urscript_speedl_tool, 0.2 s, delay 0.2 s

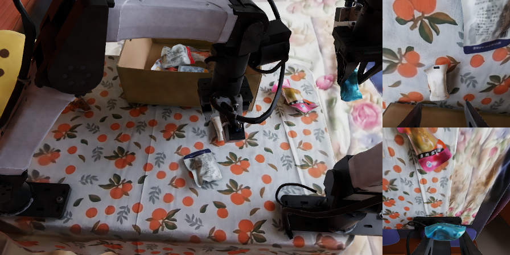R 298 384 386, 6 99 -10, 100 -6 3, 30. L 64 507 393, -5 100 0, -99 -5 -15, 51. Camera 557, 0 81 58, 100 0 0

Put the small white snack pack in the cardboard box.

speedl(in_tool([0.003, 0.002, -0.004, 0.00, 0.00, 0.00]), a=5) # right
rq_move(183) # right
speedl(in_tool([0.002, -0.001, 0.000, -0.01, 0.01, 0.00]), a=5) # left
rq_move(115) # left
